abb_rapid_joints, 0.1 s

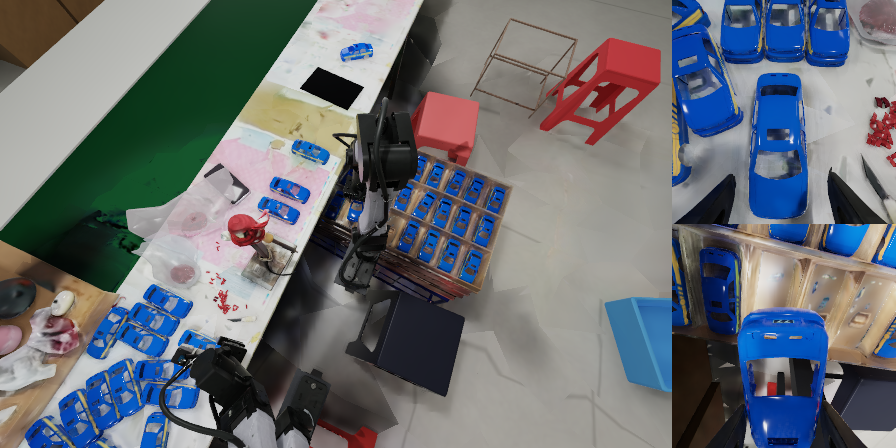R joints -64 98 33 -29 1 19, 87 -404 180, -3 7 -100, -99 -14 3, 50. L joints -21 62 12 3 -14 -15, 260 173 270, 71 -2 -70, -1 -100 2, 64. Camera 0 0 1026, 14 -33 -93, -92 -39 0
T_ROB_R: MoveAbsJ [-63.5,98.3,32.7,-29.2,0.5,18.9], vmax, fine, tool0;
T_ROB_R: g_MoveTo 50.2;
T_ROB_L: MoveAbsJ [-21.2,61.7,12.1,2.7,-13.6,-15.3], vmax, fine, tool0;
T_ROB_L: g_MoveTo 64.2;

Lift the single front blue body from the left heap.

T_ROB_R: g_MoveTo 31.8;
T_ROB_L: MoveAbsJ [-21.2,64.9,10.3,6.8,-14.2,-15.1], vmax, fine, tool0;
T_ROB_L: g_MoveTo 64.5;
